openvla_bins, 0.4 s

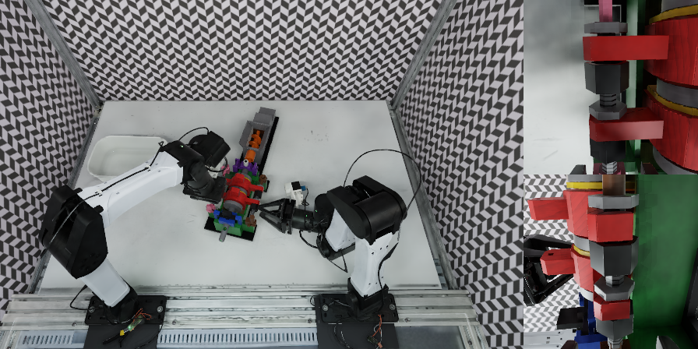R 6 107 878, -96 -17 23, 10 54 84, 44. L -139 62 870, 11 38 92, 96 19 -19, 31. Camera 880, 1 -52 -85

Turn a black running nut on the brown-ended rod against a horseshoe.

143 118 113 126 133 125 105 126 120 119 128 145 116 75
